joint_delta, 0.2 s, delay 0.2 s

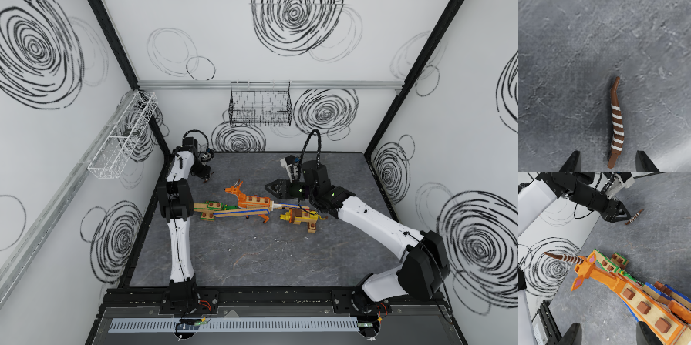R joints 35 85 68 -11 -25 33, 324 16 257, 40 81 -43, 49 -58 -64, 40. L joints 6 145 132 -61 8 32, 551 335 41, 29 -11 -95, -47 -88 -4, 39. Camera -126 65 886, 64 -1 -77, 0 -100 1

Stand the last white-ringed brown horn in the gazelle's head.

R500500500500500500501 L496526495510512497501
